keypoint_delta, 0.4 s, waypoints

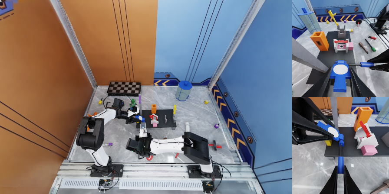R -22 810 355, -2 52 85, 100 0 3, 13. L -57 779 451, 90 43 5, 4 4 -100, 40. Camera 897, -1 77 64, 100 1 0

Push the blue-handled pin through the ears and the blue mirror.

R500500500513500500487500500 L499505504500495535504499456
